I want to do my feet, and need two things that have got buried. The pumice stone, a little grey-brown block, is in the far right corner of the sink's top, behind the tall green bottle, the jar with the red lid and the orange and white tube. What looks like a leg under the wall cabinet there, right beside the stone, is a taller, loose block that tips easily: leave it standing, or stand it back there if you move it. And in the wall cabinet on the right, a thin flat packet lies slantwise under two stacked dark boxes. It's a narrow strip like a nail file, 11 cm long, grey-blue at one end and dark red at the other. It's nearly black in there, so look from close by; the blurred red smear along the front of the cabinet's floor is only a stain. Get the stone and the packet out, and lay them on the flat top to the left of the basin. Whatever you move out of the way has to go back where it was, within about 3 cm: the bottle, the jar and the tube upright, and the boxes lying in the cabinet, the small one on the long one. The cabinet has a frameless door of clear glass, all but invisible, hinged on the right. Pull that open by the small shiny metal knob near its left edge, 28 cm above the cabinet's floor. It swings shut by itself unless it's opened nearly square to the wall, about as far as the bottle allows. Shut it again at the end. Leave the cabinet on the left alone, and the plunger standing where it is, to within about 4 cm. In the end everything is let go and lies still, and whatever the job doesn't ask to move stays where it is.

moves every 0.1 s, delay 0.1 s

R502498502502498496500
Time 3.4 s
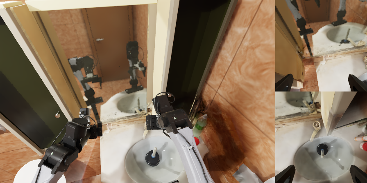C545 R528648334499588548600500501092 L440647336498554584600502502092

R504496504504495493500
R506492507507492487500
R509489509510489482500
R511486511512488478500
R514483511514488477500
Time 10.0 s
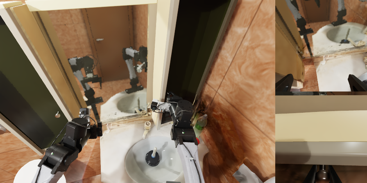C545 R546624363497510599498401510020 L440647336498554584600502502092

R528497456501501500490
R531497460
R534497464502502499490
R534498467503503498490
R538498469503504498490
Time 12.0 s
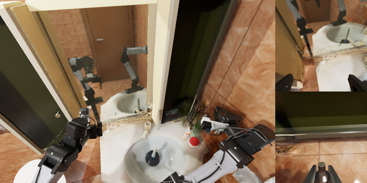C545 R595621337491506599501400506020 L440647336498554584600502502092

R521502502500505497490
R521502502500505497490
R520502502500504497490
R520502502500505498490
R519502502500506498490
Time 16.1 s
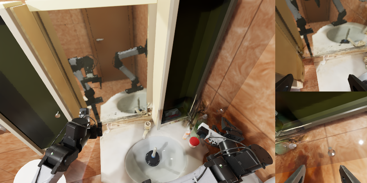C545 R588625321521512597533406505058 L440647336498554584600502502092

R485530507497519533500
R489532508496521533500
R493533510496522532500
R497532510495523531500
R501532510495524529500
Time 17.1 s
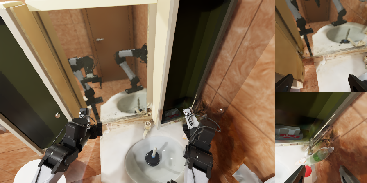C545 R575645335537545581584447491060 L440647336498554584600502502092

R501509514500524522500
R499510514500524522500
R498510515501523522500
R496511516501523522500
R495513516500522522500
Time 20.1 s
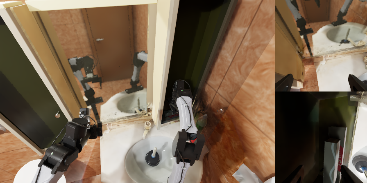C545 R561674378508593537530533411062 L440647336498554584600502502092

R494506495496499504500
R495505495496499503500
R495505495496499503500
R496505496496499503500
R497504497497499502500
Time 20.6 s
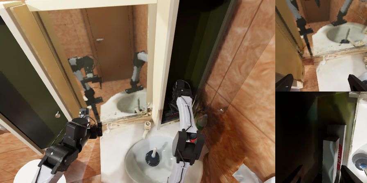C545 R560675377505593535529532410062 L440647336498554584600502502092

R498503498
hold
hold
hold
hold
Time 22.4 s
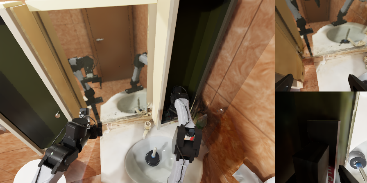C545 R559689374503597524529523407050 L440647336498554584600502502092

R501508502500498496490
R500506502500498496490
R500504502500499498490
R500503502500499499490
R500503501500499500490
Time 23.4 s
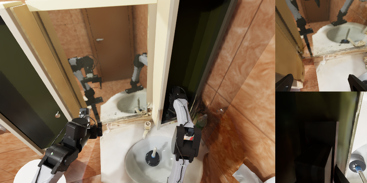C545 R559690375506597525531521408035 L440647336498554584600502502092

R500496498
R501486494
R502477491
R502477491
R502477492
R502477493
R502477494
R503477494
R502480495
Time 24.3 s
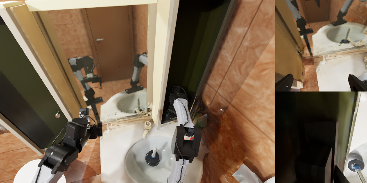C545 R559688374506597524532521408035 L440647336498554584600502502092

R501485495
R500489495
R501490497
R501491500
R501494501
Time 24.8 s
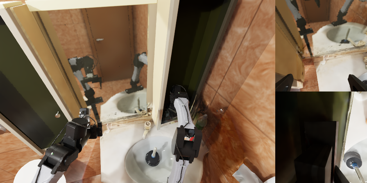C545 R559685372506597524532521408035 L440647336498554584600502502092

R501498502
R501501502
R501501502
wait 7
R500502500
R501501492499503500500
R502500484499506500500
R502499469499506500500
R503499456499505499500
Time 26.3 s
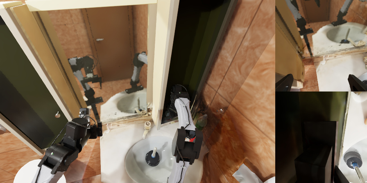C545 R560684369506597524530521407035 L440647336498554584600502502092

R503498458500503499500
R501498463
R498501465501499499500
R492506462500497499500
R488506461501496499500
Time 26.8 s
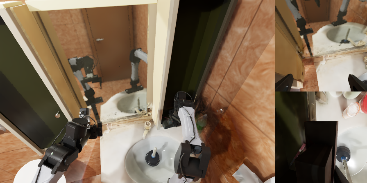C545 R560682351507597522528519406035 L440647336498554584600502502092

R486506461501495499500
R478508467501494499500
R471510472501492499500
R464514475500491499500
R472513483500494499500
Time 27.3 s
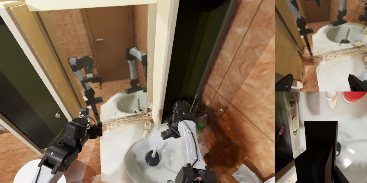C545 R552682336505597524537520409035 L440647336498554584600502502092

R472514490500496499500
R468516495500498499500
R460519495499497499500
R469516496
R472515501501501498500
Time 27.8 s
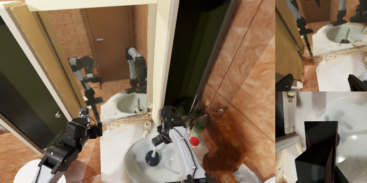C545 R537685331502597522546519413035 L440647336498554584600502502092

R470517504501501497500
R462519505501499497500
R471520505
R473523508499502497500
R471525510498502497500
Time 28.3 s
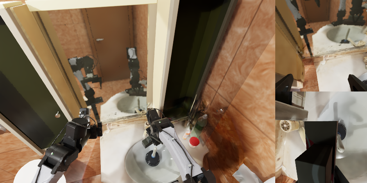C545 R524687332501597524550521416034 L440647336498554584600502502092

R464526512498500496500
R470521512
R470516517502501498500
R468513521504501498500
R461516522504500498500
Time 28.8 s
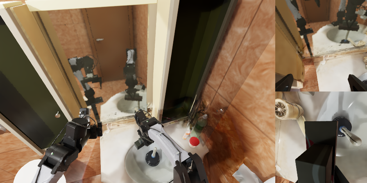C545 R511694334502598521554516418034 L440647336498554584600502502092

R468515518503500498500
R470517518502500498500
R469518519502500498500
R463522521502499498500
R469520516
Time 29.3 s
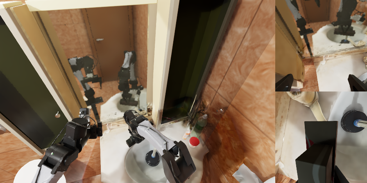C545 R497699339501598521558516420034 L440647336498554584600502502092

R471524515502500498500
R472526515502500498500
R470529517502499497500
R474527514502499497500
R482526510502500498500
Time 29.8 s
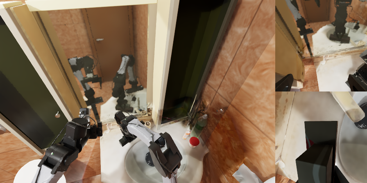C545 R485707344501598520561515423034 L440647336498554584600502502092

R490525507502501498500
R493525506502501498500
R495527503501501497500
R496527501501501497500
R497527499500501496500
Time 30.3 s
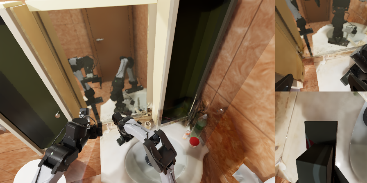C545 R482711346499597522561518423034 L440647336498554584600502502092

R499525497500501496500
R501527495499501495500
R503527494499501495500
R504530494498501495500
R504528493498502495500
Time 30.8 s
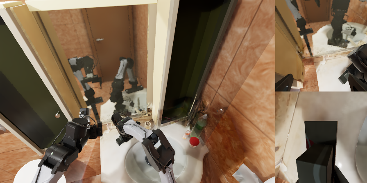C545 R481713347498597523561520424034 L440647336498554584600502502092

R504525493498501495500
R504522493499501495500
R504521493499501495500
R505521493498501495500
R505520492498501495500
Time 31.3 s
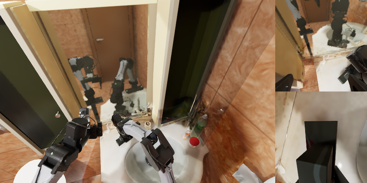C545 R481715347499597524561519423034 L440647336498554584600502502092

R504518493498501496500
R503511496
R501503500
hold
hold
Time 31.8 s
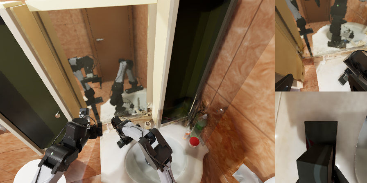C545 R481720346502597522561516423034 L440647336498554584600502502092

hold
hold
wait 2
R500499499500500500514
hold
R500499499500500500496
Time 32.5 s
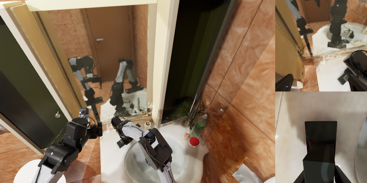C545 R482720346503597522561516423047 L440647336498554584600502502092

R500499499500500500491
R500499499500500500504
R500498500500500500508
R500499500500500500525
R500499500500500500522
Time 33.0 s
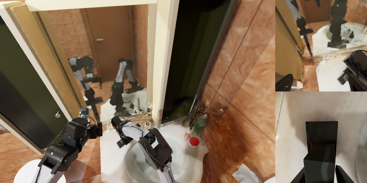C545 R481720346502597523561517423055 L440647336498554584600502502092

R500499499500500500511
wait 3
R500488500
R500477500
R502456499
R503436499501501501500
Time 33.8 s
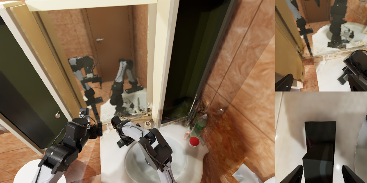C545 R482717346503598522561515422066 L440647336498554584600502502092

R522432493502506505500
R542438485501511508500
R554459478498514508500
R555478477496515508500
R546491477494513508500
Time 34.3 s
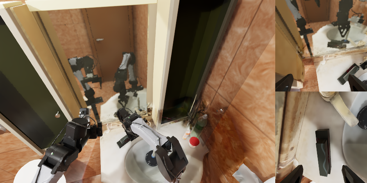C545 R495695345498596529549526417066 L440647336498554584600502502092

R526497481494508507500
R525494484496508509490
R529492484497509511490
R538490483498511512494
R526490488499508510500
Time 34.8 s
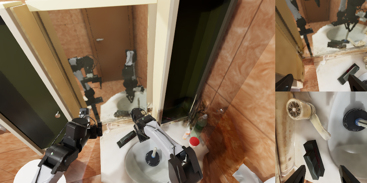C545 R510693340496596527534527410056 L440647336498554584600502502092

R524492489499506510490
R526495489498506511490
R536495487497509512495
R525493490498505510500
R522493493498504511490
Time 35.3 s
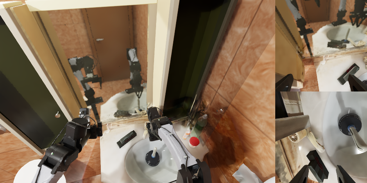C545 R526690340493595530514530406047 L440647336498554584600502502092

R523495496497504512490
R532494498497507514495
R534493505496508514490
R529491512497507514490
R525490519497506514494
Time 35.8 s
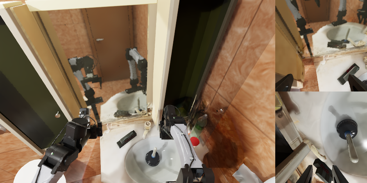C545 R541689341488596527496527404029 L440647336498554584600502502092

R521491526497507514495
R517492531495508514495
R513493534495509514500
R509494536495510514500
R505495532494511513500
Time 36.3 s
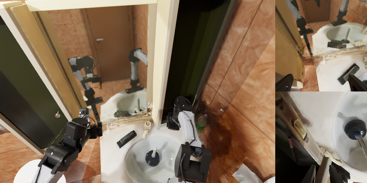C545 R551687356483595524481521404024 L440647336498554584600502502092

R502495529494511513500
R499496521495509511500
R498498515495508511500
R497498511495507510500
R497498511495506510500
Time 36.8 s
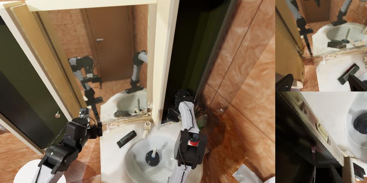C545 R553686366480595522470516406024 L440647336498554584600502502092

R497499510495505509500
R496500508496504509500
R496500506496504508500
R496500506496504508500
R496500507497504508500
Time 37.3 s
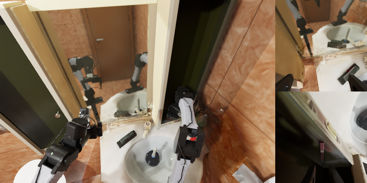C545 R554686371479596521465512407024 L440647336498554584600502502092

R495501506497503508500
R494501502497502508500
R494500500498501508500
R494500499498500507500
R494500499498500507500
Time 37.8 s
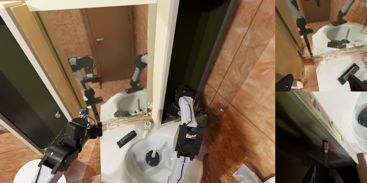C545 R554686372478596520462511408024 L440647336498554584600502502092

R494500500498500507500
R496501500499500506500
R498501499499501504500
hold
hold
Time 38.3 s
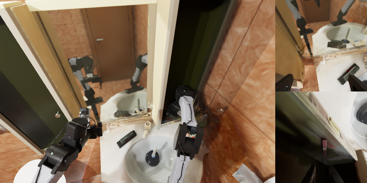C545 R553686372473595519462507408024 L440647336498554584600502502092

hold
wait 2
R499507501
R498513501
R498514501
R498515502
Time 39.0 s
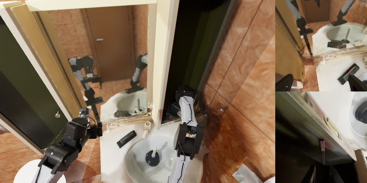C545 R552688371472595516461504408024 L440647336498554584600502502092

R499513505
R499512506503499499500
R499511505503499499500
R499507506503499499500
R499508505503499499500
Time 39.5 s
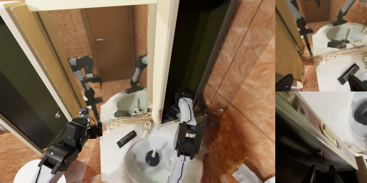C545 R552692371472595516461504408024 L440647336498554584600502502092

R499509505503499499500
R499511504503499499500
R498509504503499499500
R499505505503499499500
R499505504503499499500
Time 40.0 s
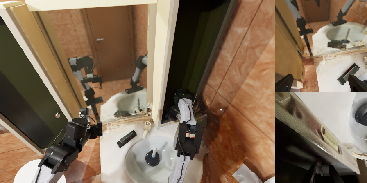C545 R552694371472595516461504408024 L440647336498554584600502502092

R499505503
R499505503
R499505503
R499505502
R499505501
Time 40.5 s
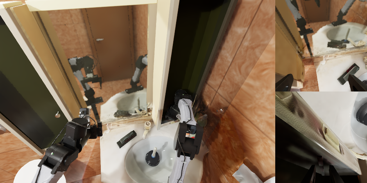C545 R552694371471594517461505408024 L440647336498554584600502502092

R500505500
R501505500
R501505500
R501505500
R501505500
R500505501499499499495
R500506501499499499495
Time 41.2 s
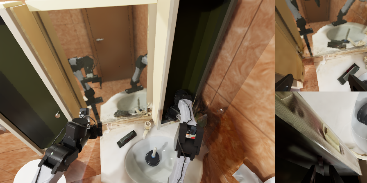C545 R552694371471594518461506408022 L440647336498554584600502502092

R501505500499500499490
R501505500499500499490
R501505500499500499492
R501505500499500498495
R502504500499500498495
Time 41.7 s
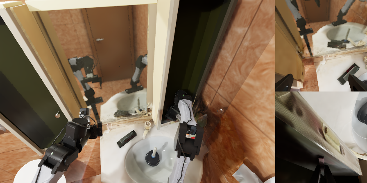C545 R551694372471594519461506408006 L440647336498554584600502502092

R502504500499500498495
R502501499
R502498498
R503488494499500499505
R504478491
R504479492
R503479493
R502480495
R503480496
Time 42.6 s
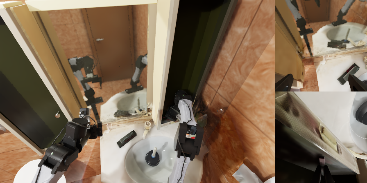C545 R551694371470594517461504408005 L440647336498554584600502502092

R503481497
R503481497
R503484497
R502488496
R501492496
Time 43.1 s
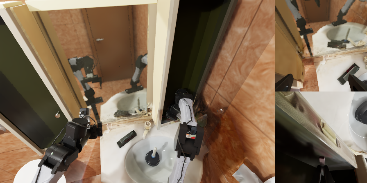C545 R552691370471594517461504408005 L440647336498554584600502502092

R501492498
R501493500
R500494501
R500497502
hold
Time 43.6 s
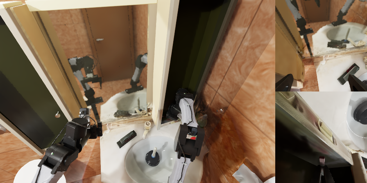C545 R552689370471594518461506408005 L440647336498554584600502502092

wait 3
R503499493500504500500
R507497485500509500500
R510497471500514500500
R513499463500519500500
R512502467500519500500
